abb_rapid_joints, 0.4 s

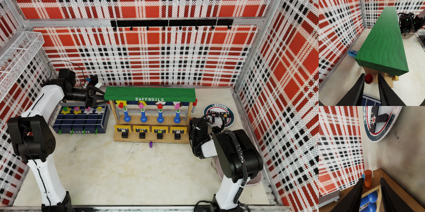R joints 12 101 32 42 12 96, 424 -249 72, 89 -3 -46, -46 2 -89, 38. L joints 4 117 105 -58 62 70, 457 186 230, 22 -86 -45, -97 -23 -4, 30. Camera -130 -72 877, 64 1 -77, 0 -100 -1
T_ROB_R: MoveAbsJ [12.4,101.3,31.8,41.9,12.4,96.0], vmax, fine, tool0;
T_ROB_R: g_MoveTo 37.9;
T_ROB_L: MoveAbsJ [3.8,117.4,105.3,-57.7,61.5,69.8], vmax, fine, tool0;
T_ROB_L: g_MoveTo 30.4;

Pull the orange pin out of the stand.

T_ROB_R: MoveAbsJ [11.0,105.5,34.6,45.0,11.7,95.5], vmax, fine, tool0;
T_ROB_R: g_MoveTo 38.4;
T_ROB_L: MoveAbsJ [3.6,119.6,105.8,-58.3,60.2,69.1], vmax, fine, tool0;
T_ROB_L: g_MoveTo 29.6;
